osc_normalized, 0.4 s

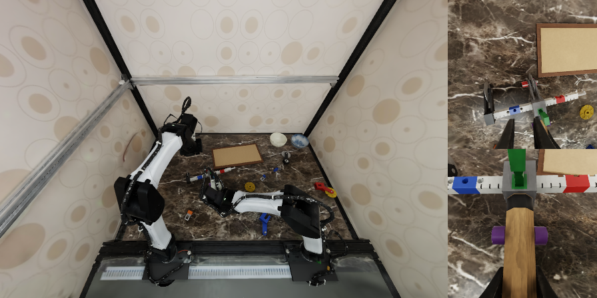R 261 104 59, 63 20 -75, 28 -96 -2, 28. L 401 201 216, 33 -11 -94, 10 -98 15, 21. Camera -55 64 799, 63 -1 -77, -1 -100 0

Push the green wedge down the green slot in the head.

[0.001, 0.000, 0.000, 0.008, 0.004, -0.007, 0.09, 0.000, 0.000, 0.000, 0.000, 0.000, 0.000, 0.58]
